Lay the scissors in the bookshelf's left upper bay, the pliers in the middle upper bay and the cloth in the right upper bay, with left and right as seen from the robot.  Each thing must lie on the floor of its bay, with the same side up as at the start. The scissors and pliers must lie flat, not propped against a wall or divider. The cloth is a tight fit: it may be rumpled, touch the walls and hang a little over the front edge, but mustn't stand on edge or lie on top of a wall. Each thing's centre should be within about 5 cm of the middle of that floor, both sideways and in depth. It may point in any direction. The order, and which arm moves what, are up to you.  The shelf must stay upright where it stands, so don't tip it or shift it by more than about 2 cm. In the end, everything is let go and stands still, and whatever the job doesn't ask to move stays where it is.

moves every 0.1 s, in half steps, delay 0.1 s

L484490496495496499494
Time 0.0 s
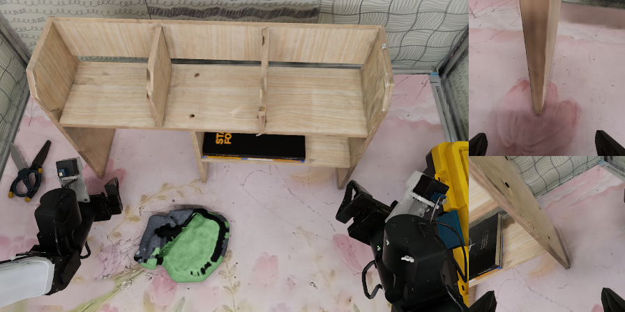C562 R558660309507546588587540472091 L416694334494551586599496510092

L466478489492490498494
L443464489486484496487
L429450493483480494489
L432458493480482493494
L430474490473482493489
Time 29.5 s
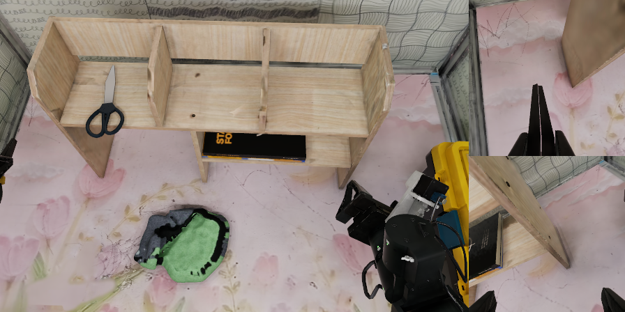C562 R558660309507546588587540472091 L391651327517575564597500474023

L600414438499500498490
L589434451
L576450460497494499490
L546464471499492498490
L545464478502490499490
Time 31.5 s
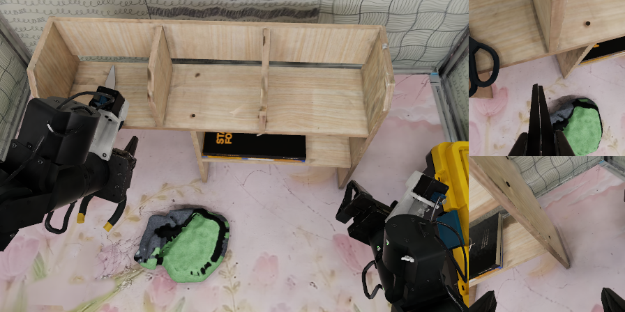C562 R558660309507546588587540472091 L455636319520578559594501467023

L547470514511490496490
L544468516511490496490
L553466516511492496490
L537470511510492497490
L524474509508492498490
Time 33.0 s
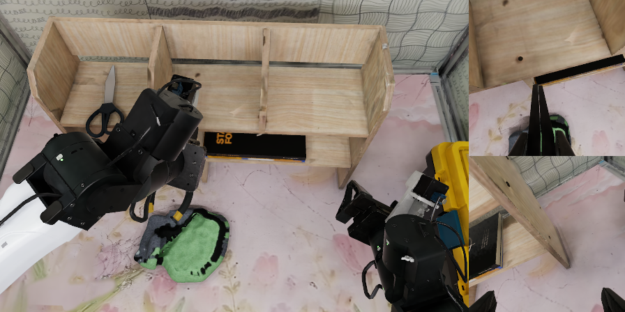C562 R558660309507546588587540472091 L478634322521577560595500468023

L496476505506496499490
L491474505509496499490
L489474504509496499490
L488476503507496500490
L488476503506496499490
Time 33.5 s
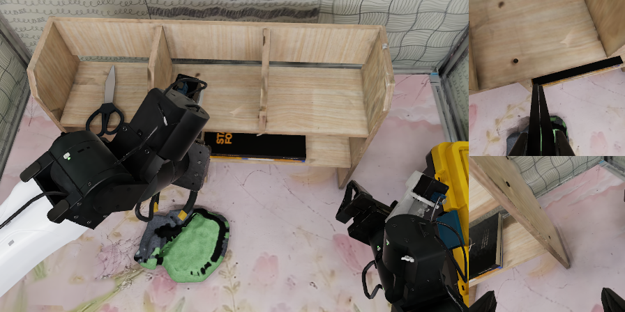C562 R558660309507546588587540472091 L480634322520577560595500468023

L488476503508496498490
L490476503508496498490
L490478503508496498490
L490478503508496498490
L490478503508496498490
L490478503508496498490
L490478503508496498490
L490478503506496499490
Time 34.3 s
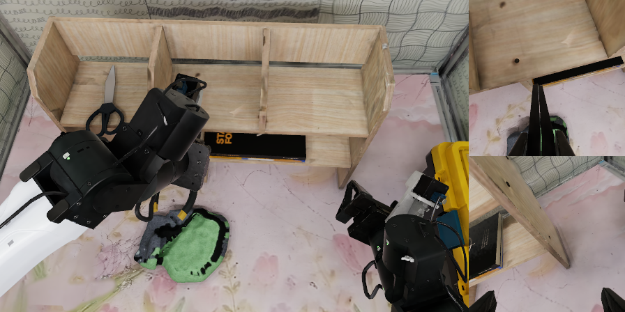C562 R558660309507546588587540472091 L479634322520577561595501468023

L492478502506498499490
L494480501505498497490
L495482499
L495482499
L496482498
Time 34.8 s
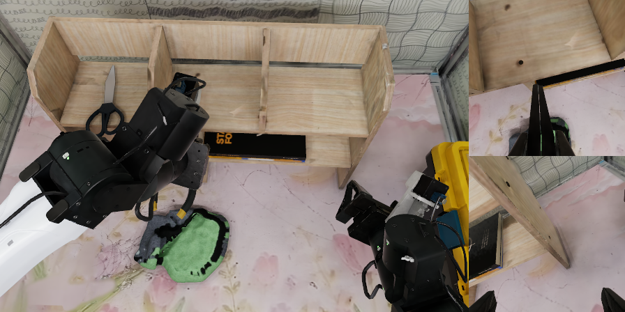C562 R558660309507546588587540472091 L479633323519576562595501470023

L496482498
L496482498
L496482498
L496482498
L496482498
L497484499
L497486499
L497490499
L498492501
L498492501
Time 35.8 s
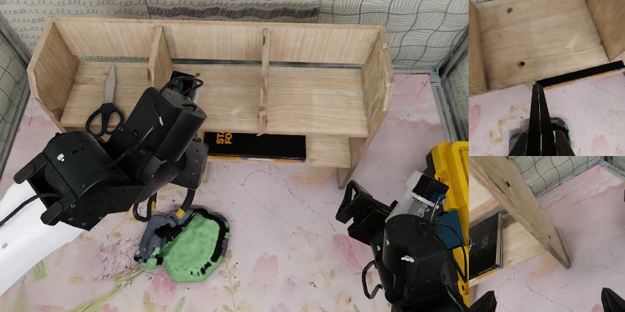C562 R558660309507546588587540472091 L478632323519575563595501470023

L498492501
L498494501
L497494499
L497494499
L498494501
L497494499
L497494499
L497494499
L497494499
L503498521
L509500543
L515504570
L524520590
L526536596496504505490
L530540596494506506490
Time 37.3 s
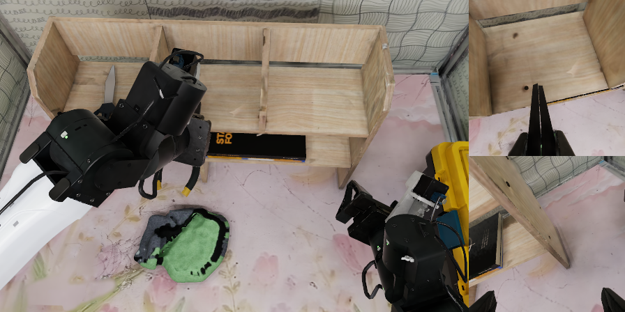C562 R558660309507546588587540472091 L480629332519573566596500472023

L530536591495508503490
L529530590495508503490
L523542579493508504490
L519552565491508505490
L513560550488508507490
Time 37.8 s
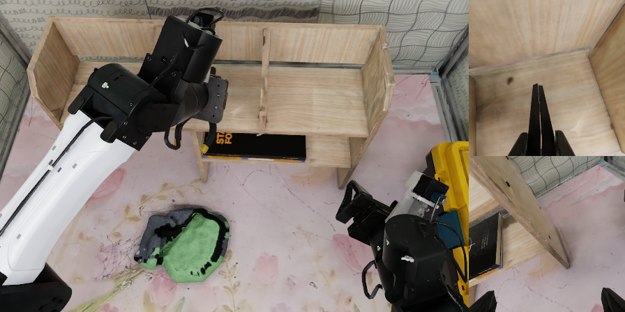C562 R558660309507546588587540472091 L486631350520571567596499472023

L509556536488508507490
L508552530490506506490
L507550524490506506490
L506548522490506503490
L504548523490506503490
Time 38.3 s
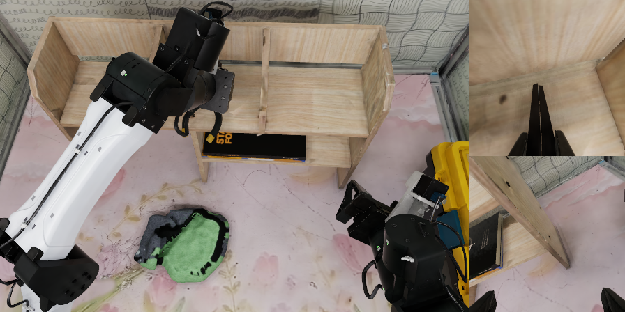C562 R558660309507546588587540472091 L488635357520572566596500471023

L503550521490504503490
L505548520493504504490
L505548520493504504490
L506546522493506504490
L506546522492504502490
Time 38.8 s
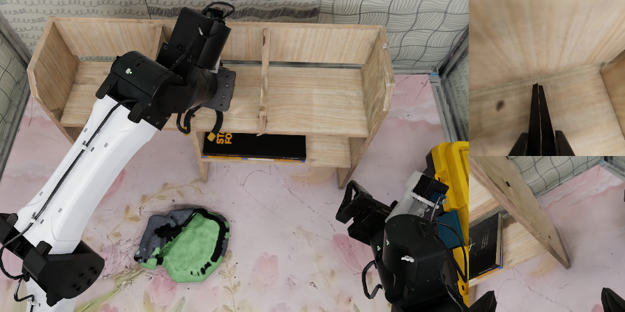C562 R558660309507546588587540472091 L488637358520573566596500471023

L507544519492504502490
L505540516492504502490
L502532511494504501490
L501530509494504501490
L501532509492504502490
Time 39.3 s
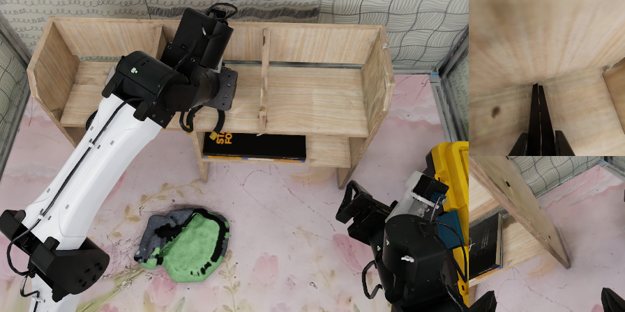C562 R558660309507546588587540472091 L489639360520573565596500471023

L501530509494504501490
L501528509494504501490
L501532509494504501490
L501530509494504501490
L501530509494504501490
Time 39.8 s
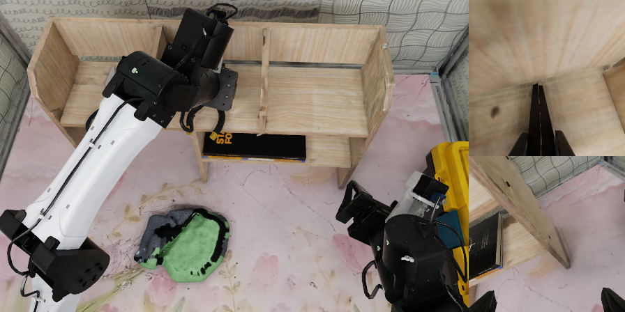C562 R558660309507546588587540472091 L489639360519574565596500471023

L501524509494504501490
L501522509496504500490
L501524509496504500490
L499530510495504503490
L498526508495504503490
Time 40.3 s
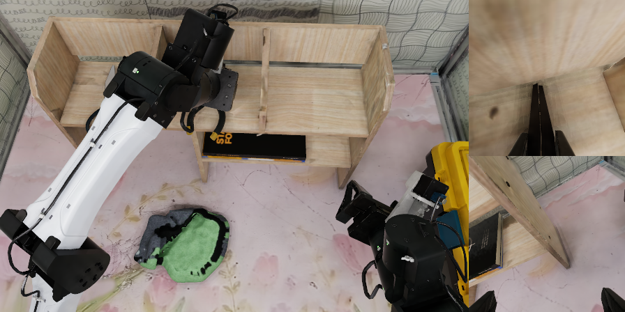C562 R558660309507546588587540472091 L489640360519574565596500471023

L498520508496504500490
L498520508
L498520508
L498520508
L500520507
L500520507
L501518506
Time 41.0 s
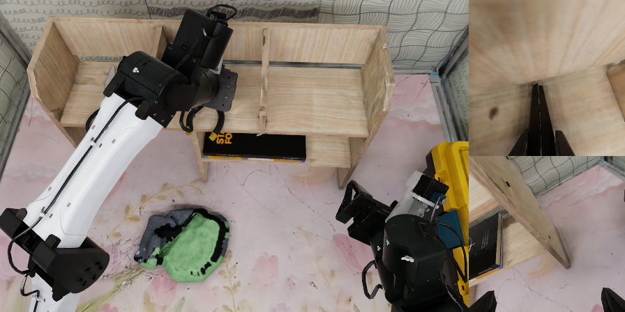C562 R558660309507546588587540472091 L489640360520574564596500470023

L501518506
L501516506
L501516506
L501516506
L501516506
L501516506
L501516506
L501516506
L501516506
L501516506
L501516506
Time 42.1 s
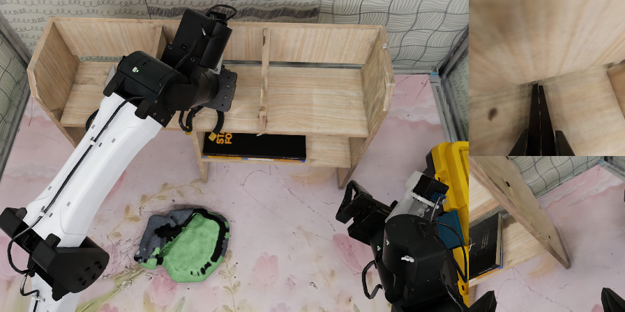C562 R558660309507546588587540472091 L489641361520574564595500470023

L502516503
L502516503
L502522503
L502522503
L501518502498500501532
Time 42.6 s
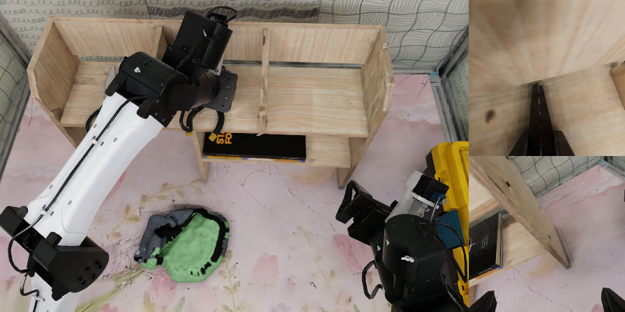C562 R558660309507546588587540472091 L489643361520575563595500469023

L500508500498500501532
L499510498498500501526
L499508498
L499510498
L499510498
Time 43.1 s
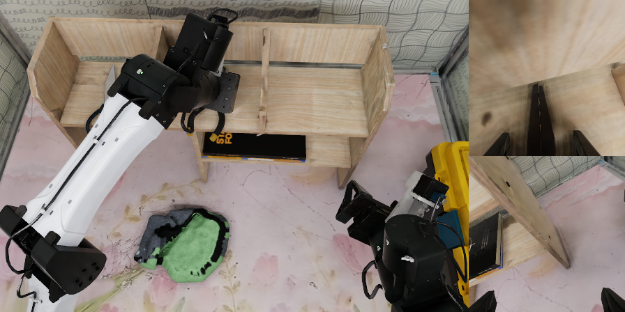C562 R558660309507546588587540472091 L489643361520574564595500469053

R483502498498494497500 L495488491
R466504497496486493500 L493466483
R447508496491478489492 L486450460
R440508496491474484492 L477464437492498507500
R439504494491474484495 L469498419482498513500
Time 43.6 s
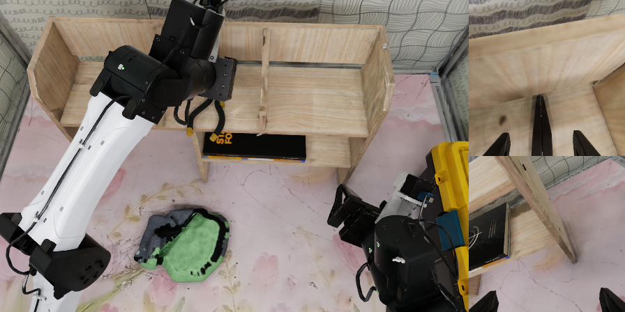C562 R552661308501548588590538478086 L488632361524569568595497470053

R439502494493474483494 L468500405485496511500
R441500495493474483494 L466494397492494507500
R441502495492474482500 L463492396498492504500
R461500497494482485500 L476482435503490498500
R458502494494482485495 L471486450505490497500
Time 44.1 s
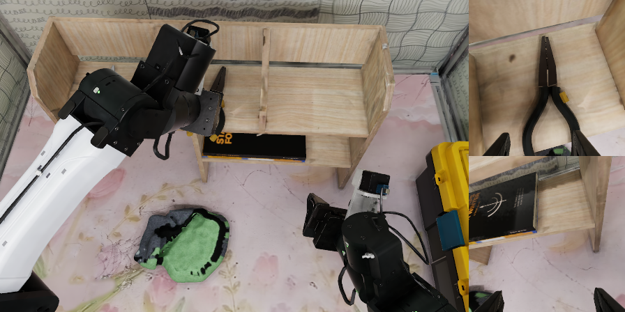C562 R539663307489554583596529494079 L482632342519576562595501470053

R454502492494480485495 L458500451502488499500
R440504493493474483500 L443514434498488504500
R459502493495482487500 L458502448498492501500
R459502493495482487494 L452492456502492499500
R453504490492478486494 L440500463500492500500
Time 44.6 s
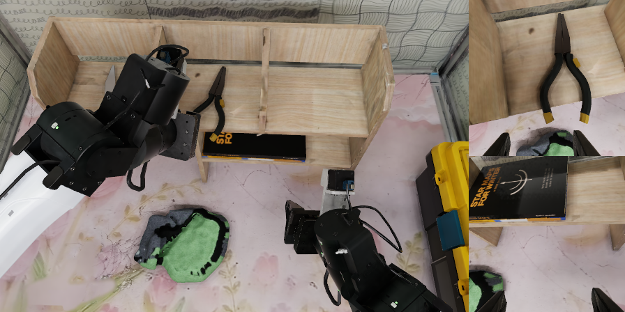C562 R530665306482559579597522506073 L474630332517574565597500474053

R439504491491472484500 L420514458496490505500
R454504492493478488500 L438510469498492504500
R452506489493478488494 L434506474498492504500
R448508486490474487494 L428512472498494504500
R434508485489470485500 L413518469494494506500
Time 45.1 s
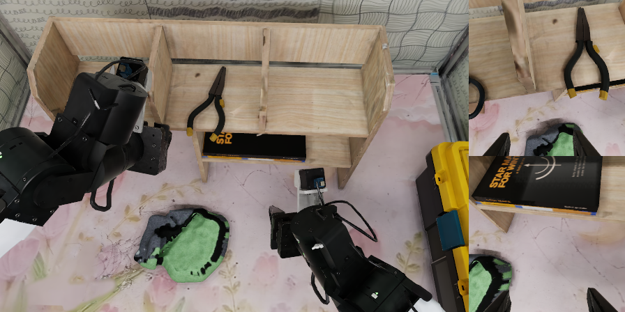C562 R521666305476564573597515518065 L462629326515573567598499479053

R452506489491476489500 L434514474496496505500
R452508484491476489494 L440510472
R449510483490474487494 L437518467493500504500
R436512481489470485500 L422524464491500505500
R449510483490476487500 L439520471491500505500
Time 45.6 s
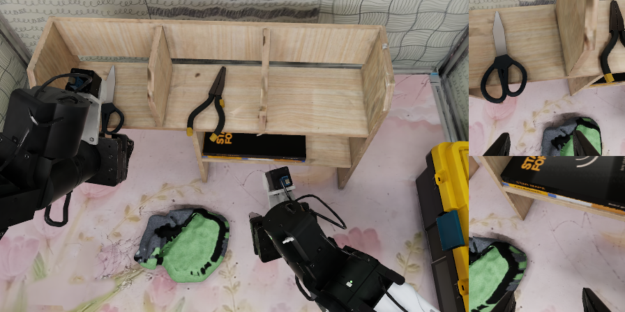C562 R511667304470569566594510532058 L447628322512572568599499484053

R450512481490474487494 L442518467491502505500
R444512479489472485494 L441524465489502504500
R437514479488468484500 L428532463487500505500
R425518474487464482494 L426528460489500504500
R420522470485460481494 L434526457489504504500
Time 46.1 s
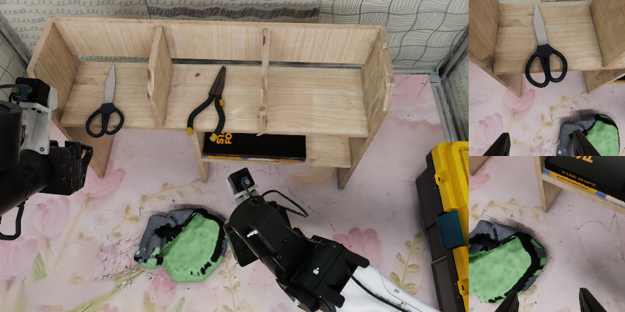C562 R500669302466575557588505547052 L432627318508571570599500489053

R437518472486466483500 L457526465488506503500
R442518471486466483495 L471528470486508504500
R451518471487470482495 L483532475485508502500
R447518473488470484500 L484534477485506502500
R464518474490476487500 L490532478485506502500
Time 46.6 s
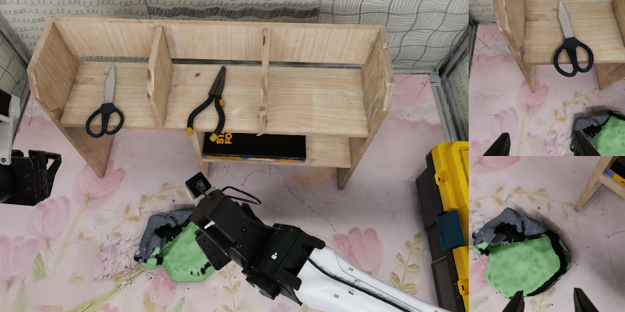C562 R487671300463581546578500562044 L422627315506571570600500491053

R474518476489480488500 L498528480487506501500
R478514478490482490500 L503526482487506501500
R472512479491482489500 L504526484488504500500
R475512480492484491500 L503526485488504500500
R479514480492486491500 L503526485488502500500
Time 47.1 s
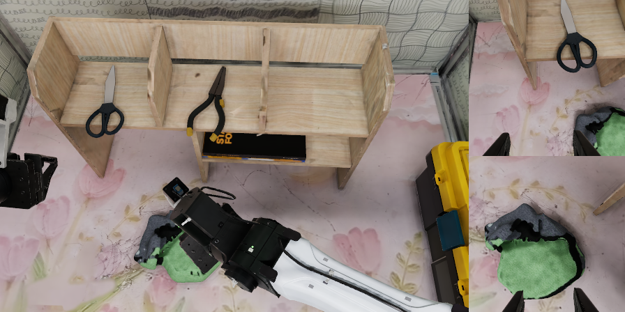C562 R481672298462584539571499570044 L421627314507571570599501489053

R485514481491488492495 L503524485488502500500
R483512482491488492495 L501526486489502502500
R482512480492486491500 L501526486489502502500
R485512481493488492500 L502526487488502500500
R490512483494490494500 L502524487489502502500
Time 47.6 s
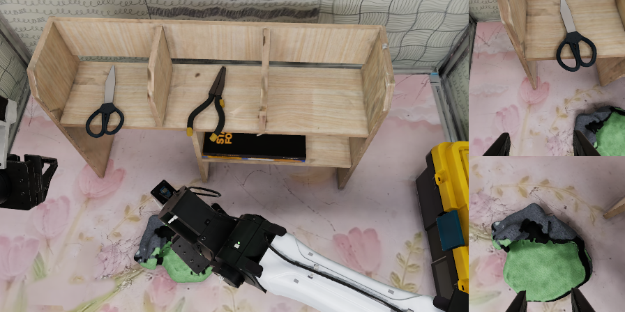C562 R477673297463586536568499574039 L421627314507571570599500489053

R496510486494494494500 L502524487489502502500
R497508488494494494500 L502524487489502502500
R497508488495494496500 L502524487489502502500
R497510488495496496500 L502524487489502502500
R497510488494496497500 L503522489489502502500
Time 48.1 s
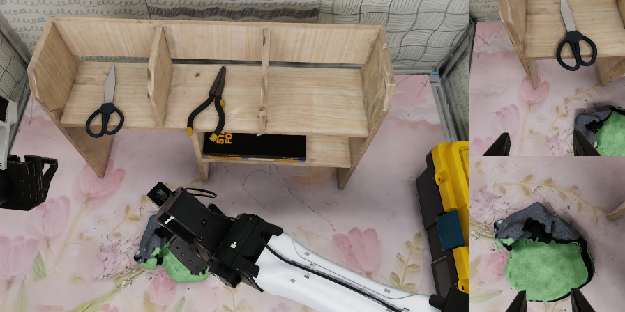C562 R477673297463586535566498575039 L421628313507572569599501489053

R497510488494496497500 L502516492491502501500
R497510488494496497500 L501508495
R497510488495496496500 L501506497
R498510489495496496500 L502504499
R498508489495496496500 L503504501
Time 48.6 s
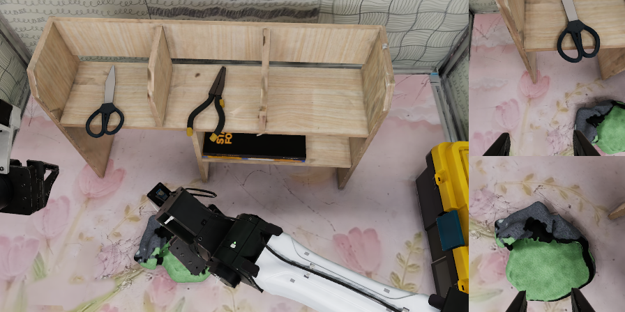C562 R477674297463586534566499575039 L421630312507574567599501489053

R498506492496496498500 L503504501
R498504492 L503502501
R498504492 L503502501
R498504492 L503502501
R498506492 L503502501
R498506492 L504502502
R498504492 L504502502
R498504492
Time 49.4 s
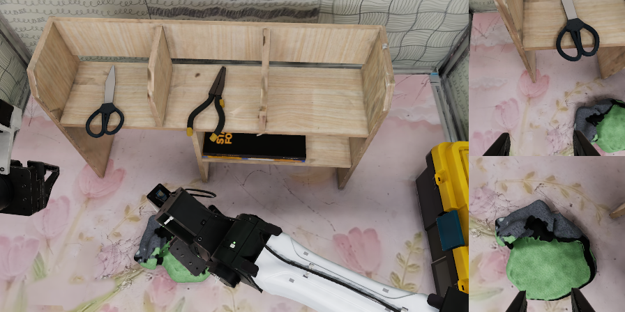C562 R477674296463587533566499575039 L421630312507575566599501488053

R498506492
R498504492
R498504492
R494518497
R488532500500498500500
R479558508502498503500
R471578514506498506500
R471594517507498508500
R467592519508498509500
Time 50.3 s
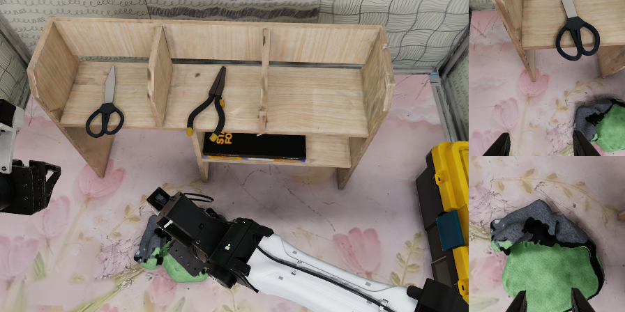C562 R475682297463586534566499576039 L421631312507575565599500488053

R472558516508498509500
R473544518508498509500
R477538516506498510500
R484538509504498507500
R494548506
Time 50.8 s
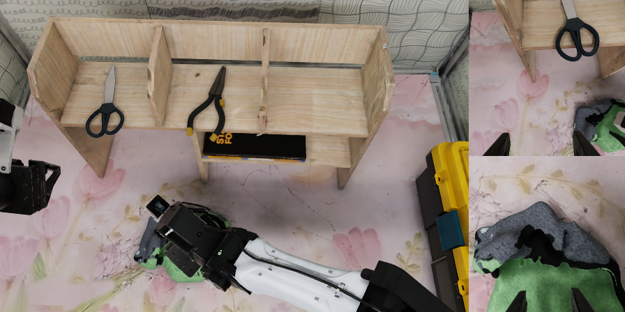C562 R471693300459584536565499576039 L421630312507575566599500488053

R498544504
R498536504
R500534500
R507538496
R510536494497500495461
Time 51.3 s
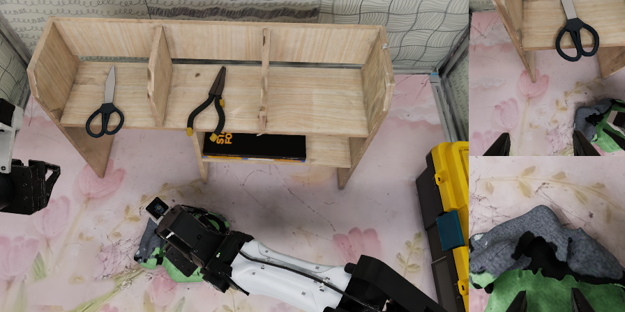C562 R468697301456582538565499576039 L421630312507575566599500488053

R513536495497500495461
R517534493496500493483
R515528494496500493492
R513526495497500495492
R513526495497500495492
